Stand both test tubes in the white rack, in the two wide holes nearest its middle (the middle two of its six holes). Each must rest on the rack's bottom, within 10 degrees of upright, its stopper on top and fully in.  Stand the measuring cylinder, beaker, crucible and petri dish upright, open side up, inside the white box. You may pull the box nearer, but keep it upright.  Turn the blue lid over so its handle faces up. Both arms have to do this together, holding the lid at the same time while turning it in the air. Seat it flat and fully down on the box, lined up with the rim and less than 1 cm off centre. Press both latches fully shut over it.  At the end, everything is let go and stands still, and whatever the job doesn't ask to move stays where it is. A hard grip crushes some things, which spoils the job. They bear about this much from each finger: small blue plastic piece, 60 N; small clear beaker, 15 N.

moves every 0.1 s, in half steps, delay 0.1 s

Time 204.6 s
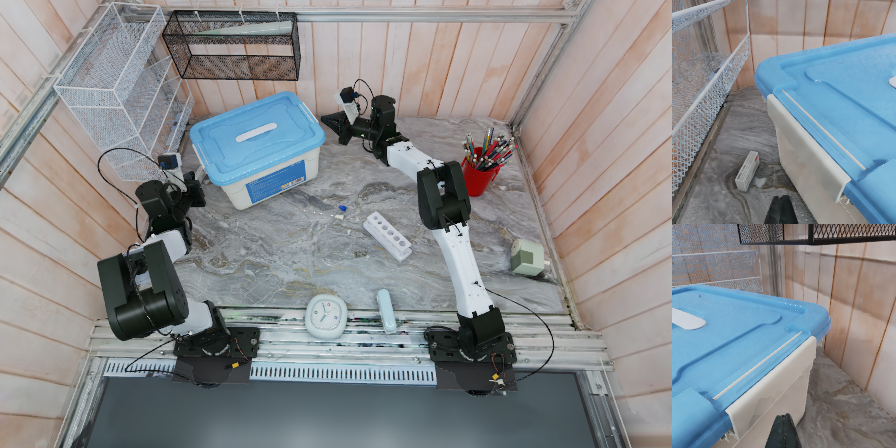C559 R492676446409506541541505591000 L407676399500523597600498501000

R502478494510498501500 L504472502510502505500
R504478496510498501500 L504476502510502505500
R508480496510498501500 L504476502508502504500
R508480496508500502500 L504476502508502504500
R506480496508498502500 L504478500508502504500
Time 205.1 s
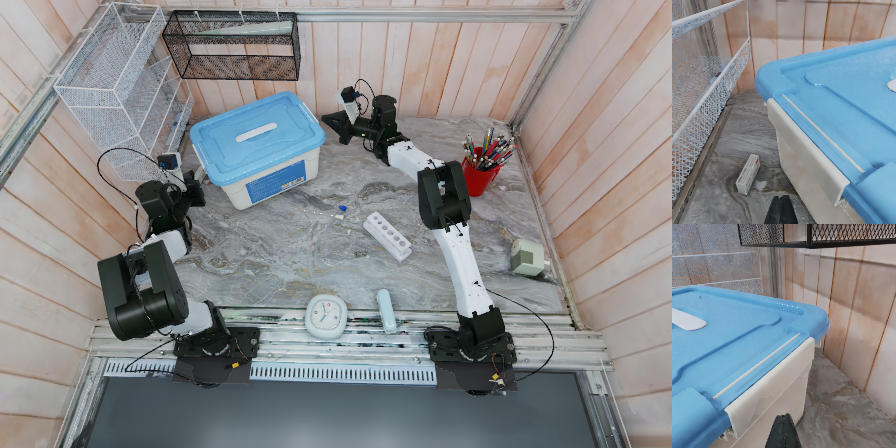C559 R492675446409506541541504591000 L407675399500522598600499501000

R506482496508498502500 L504478500508502504500
R508484496508498502500 L504478502508502504500
R506484496508498502500 L504478502508502504500
R506484496506498502500 L504478502508502504500
R506486496506498500500 L504478502508502504500
R506486496506498500500 L504478500508502504500
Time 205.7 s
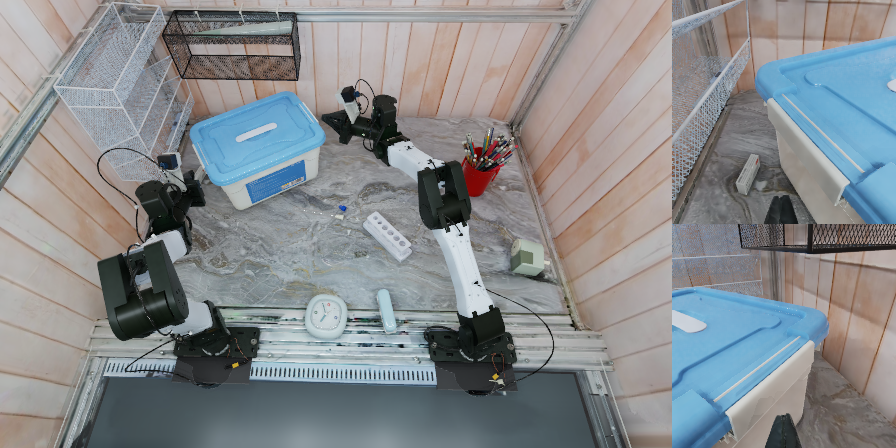C559 R492674446409505541541504591000 L407675399500522598600499500000

R506486496506498500500 L504478500508502504500
R506486496 L504482500506502504500
R506486496 L504484500506502504500
R504486494 L504484500506502504500
R504486494 L504484500506502504500
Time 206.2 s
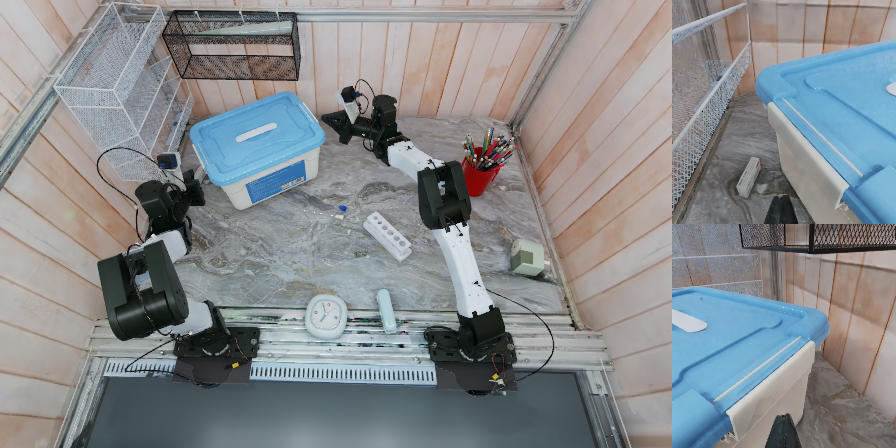C559 R492674446409505541541503591000 L407674399500521598600499500000

R504486496 L504486500504502502500
R504486496 L504486498
R504484498 L502488498
R504484498 L504488498
R504484498 L504488500
R504484498 L504488500
R504484498 L504488500
R504484498 L504488500
R504486498 L504488500
R504486498 L504488500
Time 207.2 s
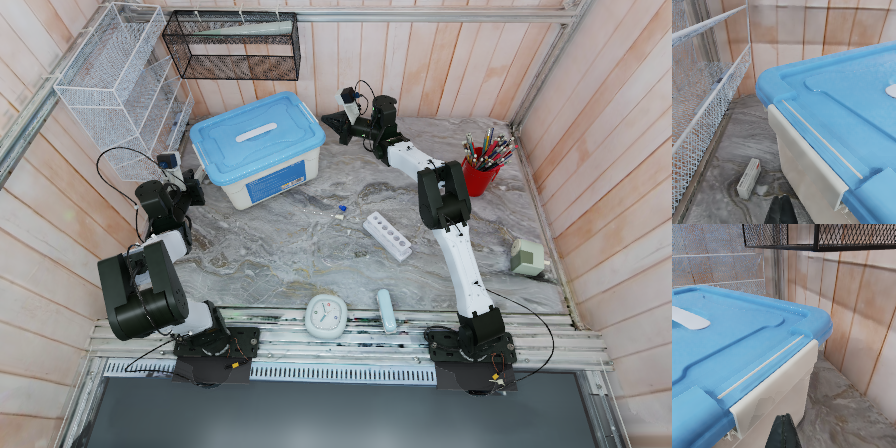C559 R492675445408505540540503592000 L407674399500520598600499500000

R504482500 L504488500
R504480500 L502492500
R504480500 L502494500
R504480500
R504480500
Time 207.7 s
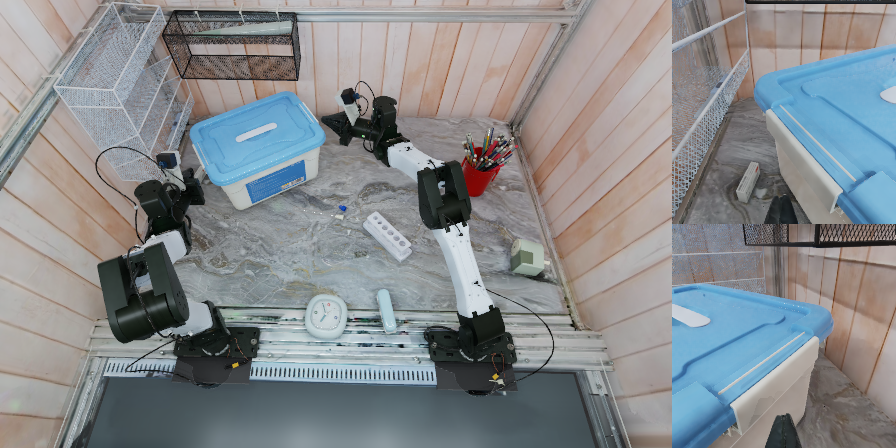C559 R492675445408505540540503592000 L408673399500519598600500500000

R504480500
R504480500
R502484500
R502490500
hold
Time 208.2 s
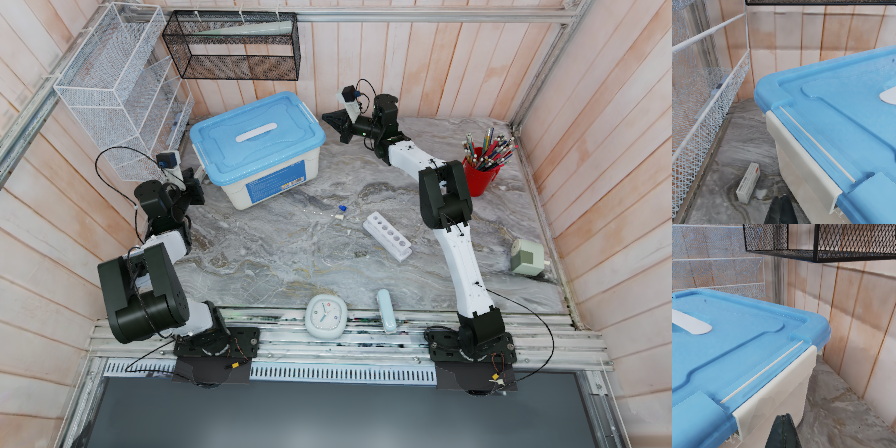C559 R493673445409504540540501592000 L408672399500519598600500500000

R498504500
R498504500
R500504500
R523486487498508498500 L505508478501508510500
R549466473498516496500 L510516455501514518500
R580464454494526492500 L523540435493524526500
R599460445491534490500 L536564426486530531500
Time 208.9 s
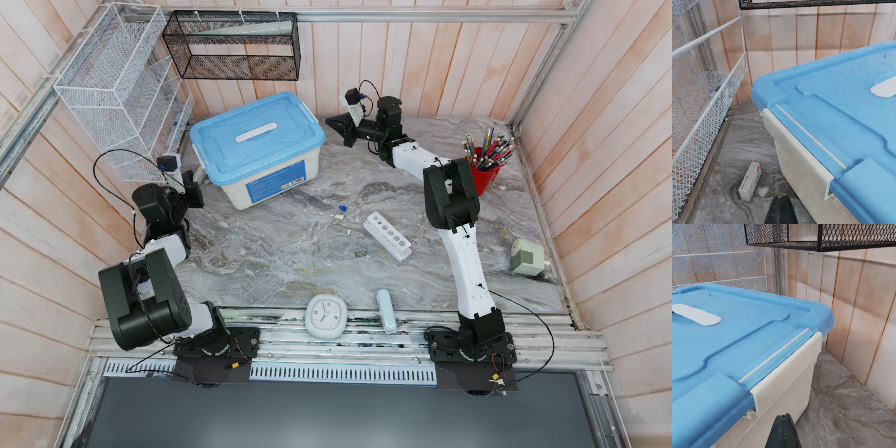C559 R498672439410509543544505590000 L408673394504518598600507495000

R607482436485540487500 L553568435484538533500
R605506436479542485500 L565566442484540535500
R601532435471544482514 L574560454486542537514
R600550431463544480506 L580556460486540539506
R600556425459544478506 L577548474486536541500
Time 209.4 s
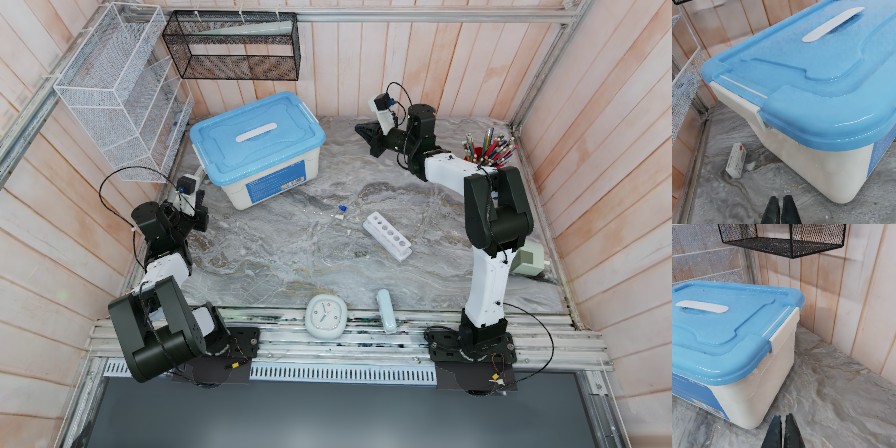C559 R517665423422519560562508578005 L417679385518525595593527476006

R600558423457546478500 L571540482486532543500
R598560417455546478510 L567540488484530543506
R598566413453546478507 L566534495486528543506
R597568409451546479509 L570532502486528543508
R599568405451546479506 L570536506484528543506
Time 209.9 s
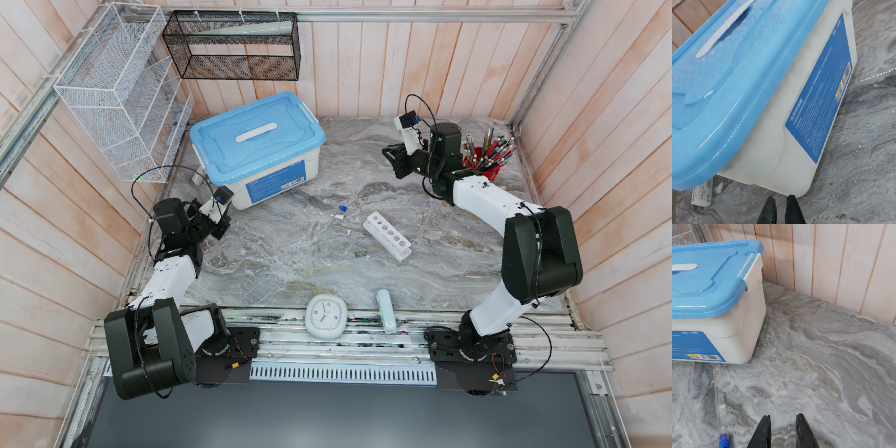C559 R537667403445541573582513555017 L436683382534537586571550451009

R599564399451546479510 L573536510484526545507
R599564395451546477507 L569536514484526545500
R600560389451546477510 L569532516484524545506
R602560384449546477507 L567528518486524547505
R604562378449546477509 L571528520486524547507
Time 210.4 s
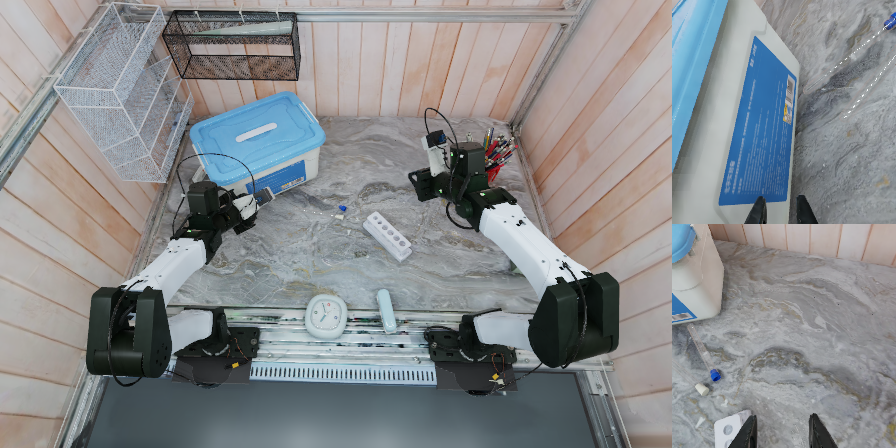C559 R552667385466557575593512534031 L453686384541550576545561435018

R602560376447546477506 L571530520486526547505
R598558379449542479500 L571532522486526547507
R594552383451540479500 L569532524486526547505
R586544393457534480500 L571532524486526547507
R577536402461528482500 L571532522486528547505
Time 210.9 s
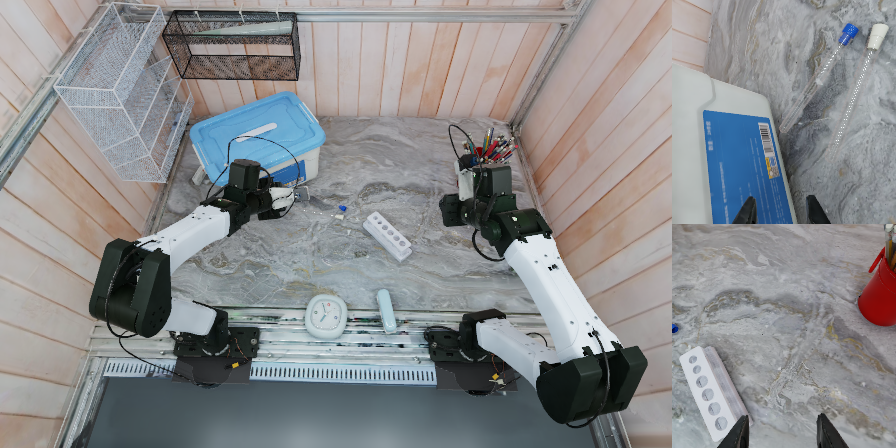C559 R569669364490572569599506509038 L471687390542564564512566426029

R562528419465520486500 L571534520486528547506
R548524431469514488500 L569538520485528549500
R534518452476508491500 L565544519483530549500
R522512467480506493500 L561548517483530551500
R512510493488502495500 L551558511483532551500
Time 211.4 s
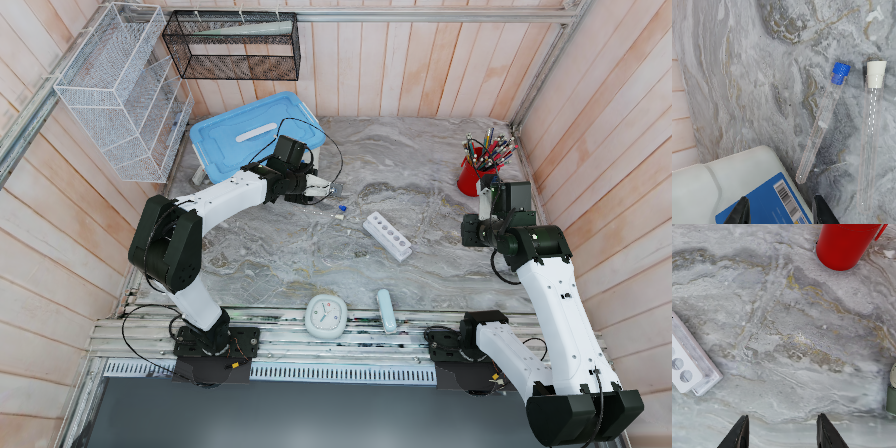C559 R579671350501580561600501496038 L491689398536577552476562425035

R503508514492500498500 L542566506481534551500
R501508518494500498500 L520582501484524539500
R501508518494500498500 L504594496489514529500
R501508514494500498500 L489588489491506519500
R501508510492500498500 L491576488493502512500
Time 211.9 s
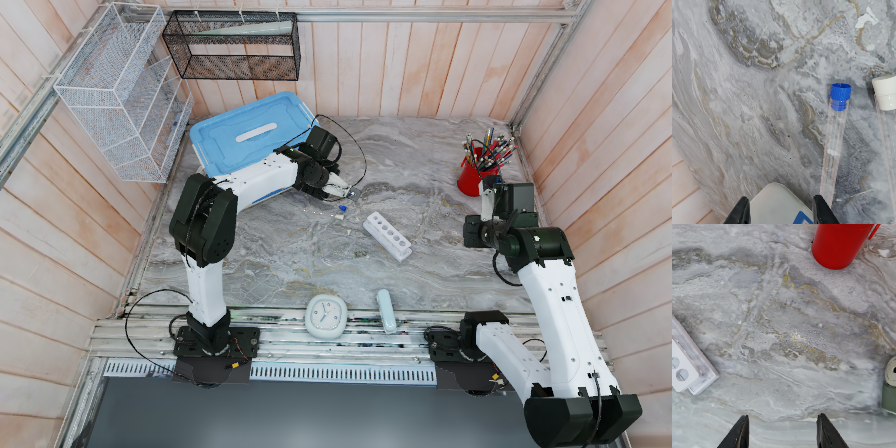C559 R579671351502579561600501496039 L499696401529585544455553428035

R500510508492500498500 L498554494494500506500
R500510508492500498500 L502540500496498500500
R500510508492500498500 L502534500
R500510508492500498500 L500538494494498502500
R500510508492500498500 L495540490492498504500
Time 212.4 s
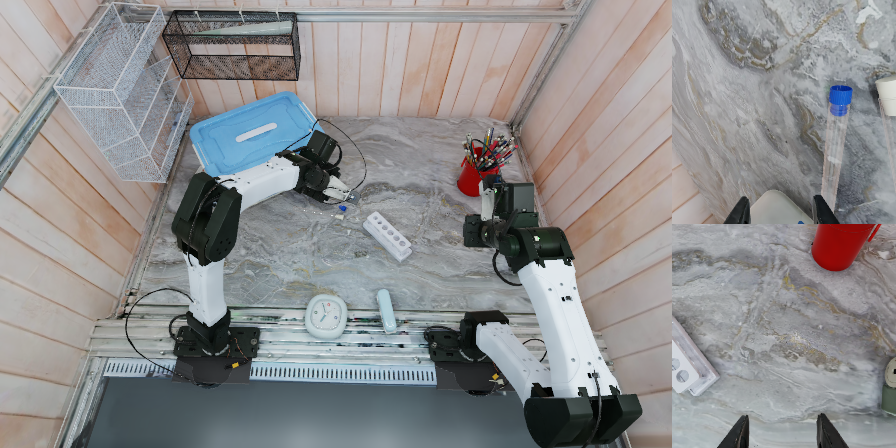C559 R579671351502579561600501496039 L499698402530584546454555430035

R500508508494500498500 L495542488490498505500
R500500504 L493542486490498505500
R500494502 L493542486490498507500
R500492502 L493544486488498507500
R502494502 L493542486488498507500
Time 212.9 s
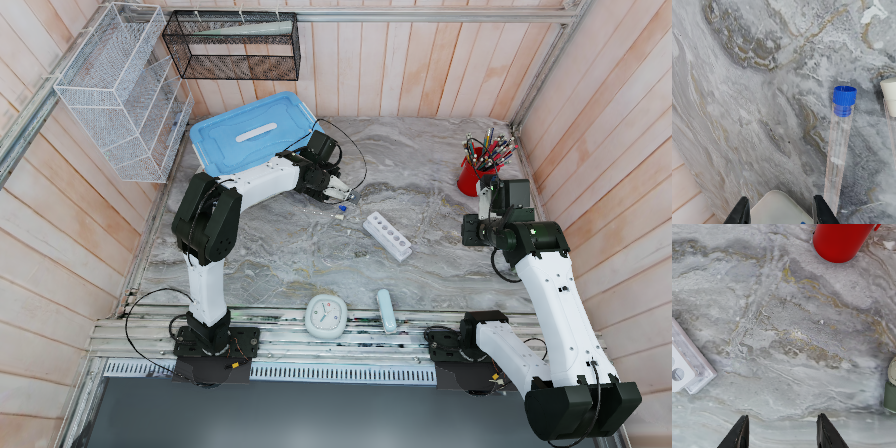C559 R579673352502581558600500496039 L499698403530583546454555430035

R502492502 L493542486488498507500
R502492502 L493542486488498507500
R500492502 L493542486488498507500
R500492502 L493542486490498507500
R502492502 L493536488490498505500
R502492502 L495524488492498502500
R502492502 L495516490494498502500
R502492502 L495516490494498502500
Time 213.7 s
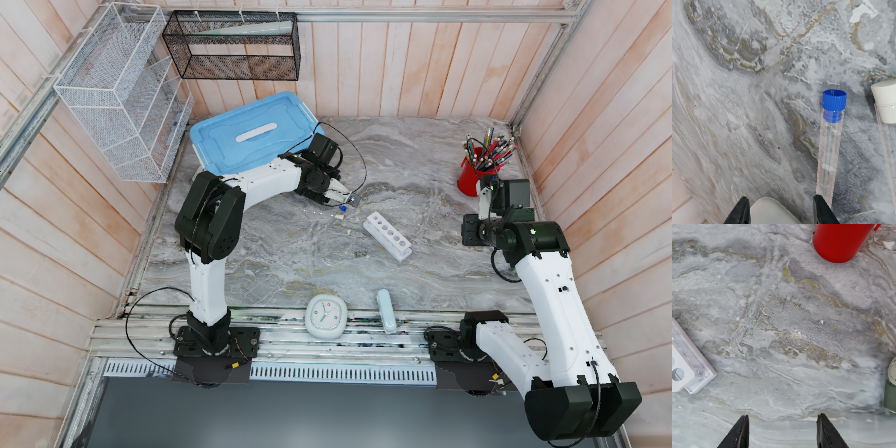C559 R579673352502581558600500496039 L499702402529585544453553429035

R502492502 L495516490494498502500
R502492502 L495516490494498502500
R502492502 L495516490494498502500
R502492502 L496516492
R502492502 L498514492
R500492502 L498510494
R500492502 L500504496
R500492502 L500504496
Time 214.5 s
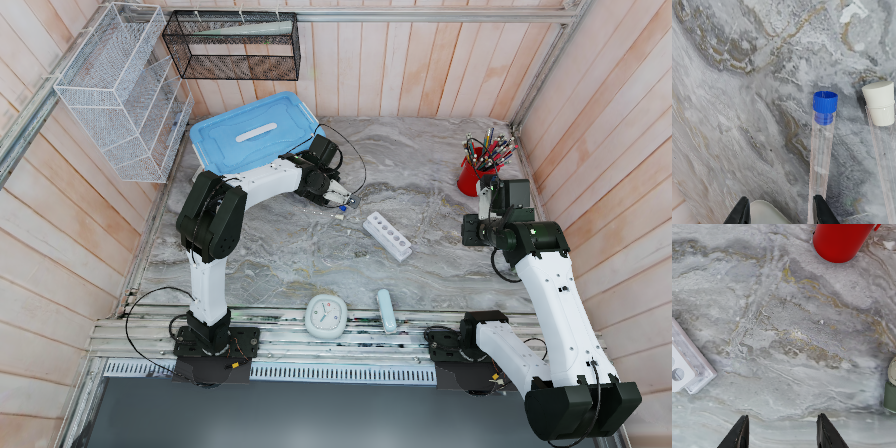C559 R579673352502581558600500496039 L499703401528586543453551428035

R502492502 L500502496
R502492502
R504492502 L500502496
R502494502 L500502496
R502498500 L500502496
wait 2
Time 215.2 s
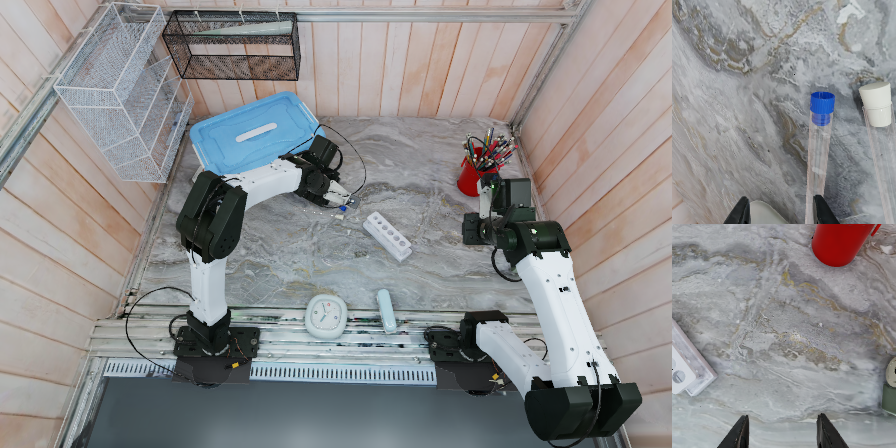C559 R579672352502581559600500496039 L499704401528586542453551427035

hold
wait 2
L502498504496500502500
L504500508490500507500
L502510506479500515500
L502516506471500520500
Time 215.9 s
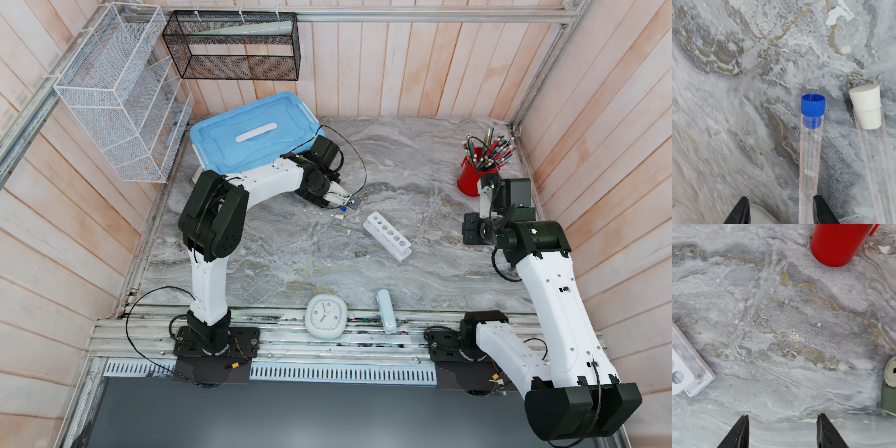C559 R580672352503581559600500496039 L499705401525588539452547425035

L494526494463500524500
L485536483457500528500
L481538477463500524500
L481532477471500518500
L481520477481500511500
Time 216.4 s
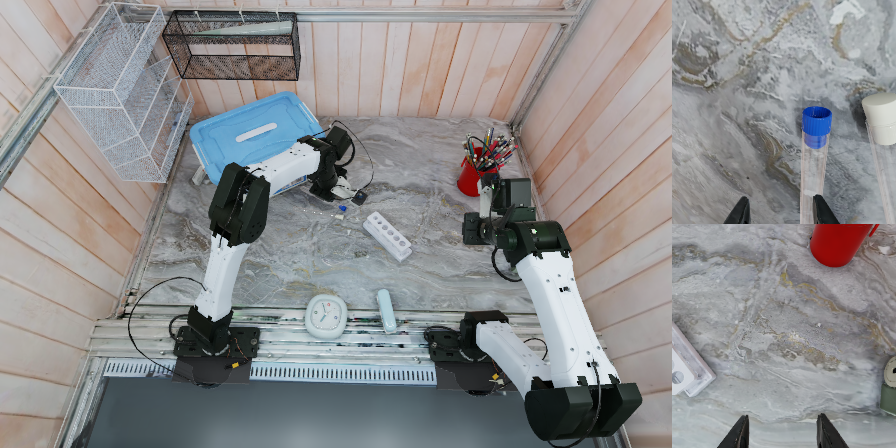C559 R580672352503581559600500496039 L500711402513597522448526419035

L489512489486500507500
L494508496490500505500
L498508500492500502500
L496508500492500502500
L496506500494500502500
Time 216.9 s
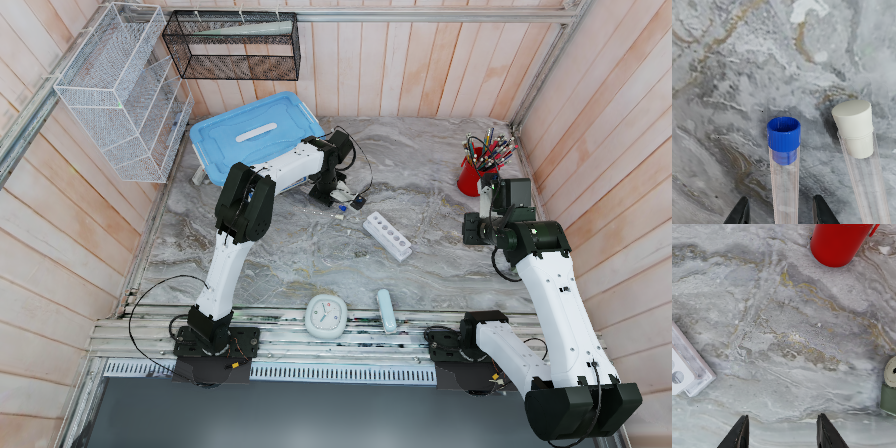C559 R580672352503581559600500496039 L498715400509598515447517417035

L498506504
L498508504
L498506504
L498502504
L500500504
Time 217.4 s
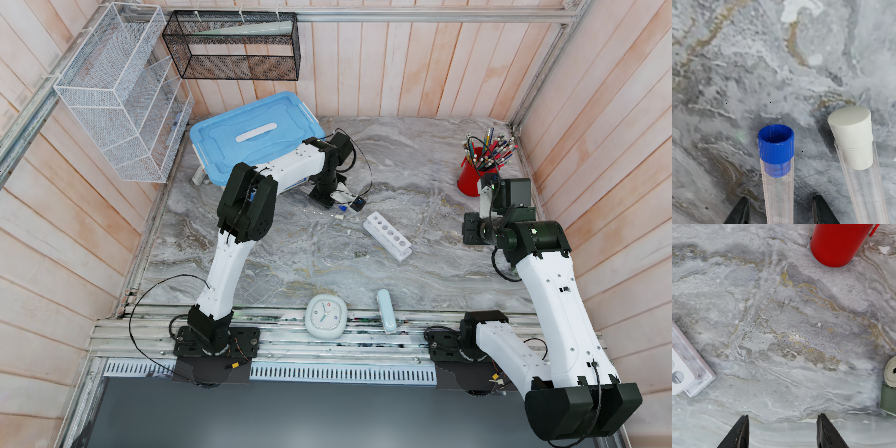C559 R580672352503581559600500496039 L498716400508599513447515417035

L500500504
L498500504
L498500504
L500500504
L500500504
L498500504
L498500504
L500500504
L498500504
L498500504
L500500506500500500494
L500500506500500500494
L500500506500500500488
L500500506500500500488
L500500506500500500488
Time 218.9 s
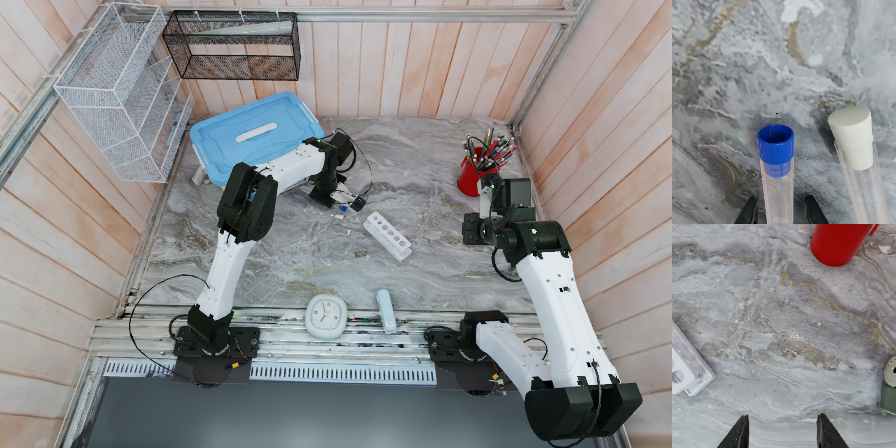C559 R580672352503581559600500496039 L498716400508599513447515417023

L500498506500500500489
L500496504502500500491
L498498502500500500492
L498498500500500500495
L498498500500500500495
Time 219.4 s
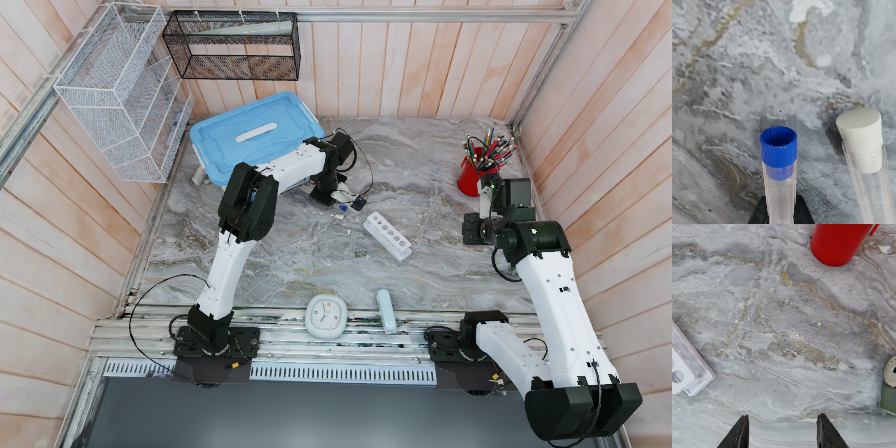C559 R580672352503581559600500496039 L498717400508599514447516417014

L498490500506500496504
L498482502514500491500
L498482500512500491500
L498482500510500493500
L498482502506500496500
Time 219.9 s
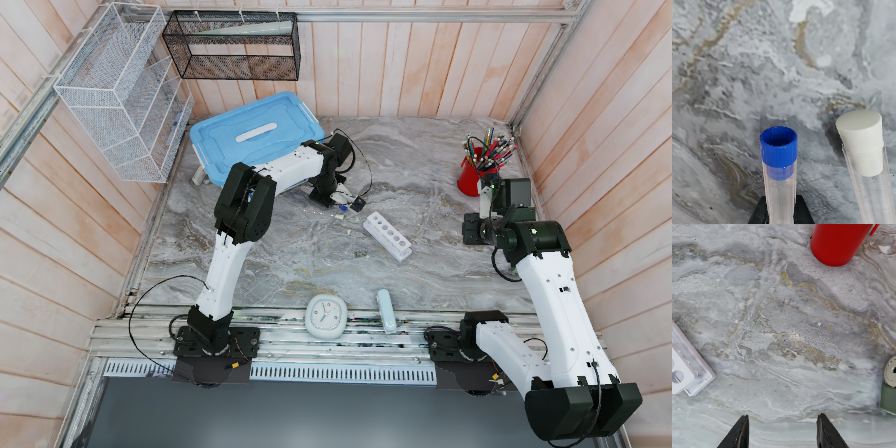C559 R580672352503581559600500496039 L498717400510598517447520417014

L496482498
L496482498
L496482498
L496482498
L496482498
L498482500
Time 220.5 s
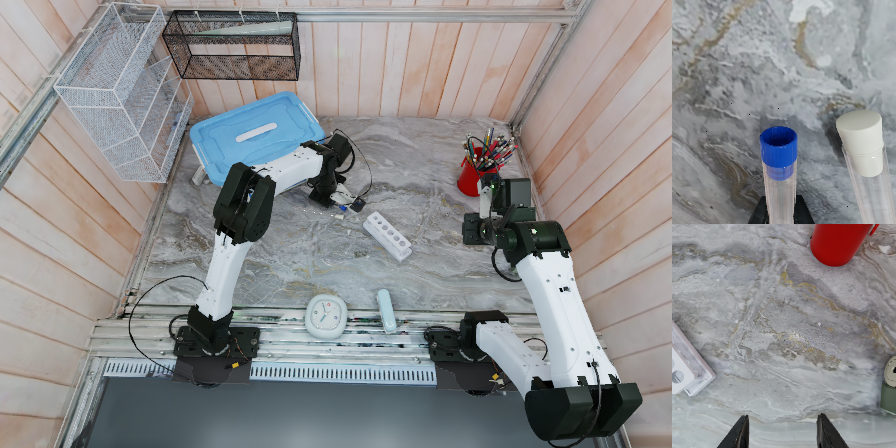C559 R580672352503581559600500496039 L498717400511598518447521418014

L500482502
L502484502
L500484502
L500486502
L500486500
L500486500
L500484500
L500484502
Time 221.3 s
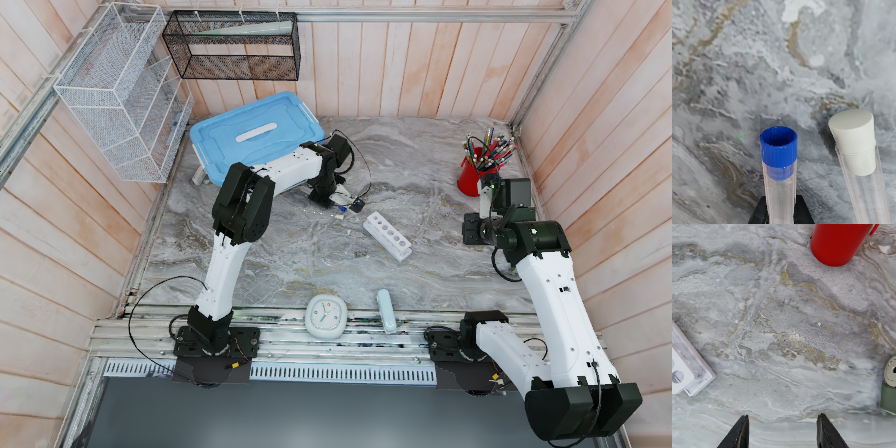C559 R580672352503581559600500496039 L498717400511598518447521418014

L502484502
L502450494500500496500
L503414488498498492500
L515390483499494476500
L529378480500490460500
L538386470497488448500
L540408464493486444500
L544428466491486442500
